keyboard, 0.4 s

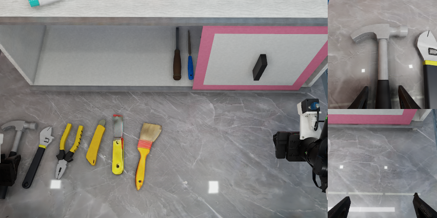R 337 758 262, 0 82 57, 100 0 0, 92. L -454 859 237, 6 71 70, 100 1 -9, 45. Camera 879, -1 91 42, 100 1 0

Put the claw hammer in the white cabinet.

L> x43
